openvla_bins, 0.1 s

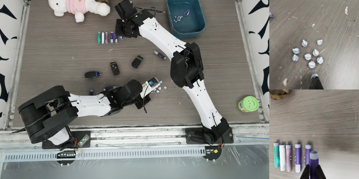R -60 -277 930, -32 -11 94, 94 9 33, 11. L 66 11 862, 67 -16 73, 49 83 -26, 2. Camera 861, 1 -29 -96

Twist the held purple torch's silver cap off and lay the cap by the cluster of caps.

128 130 133 128 128 128 0 128 129 131 128 128 128 0
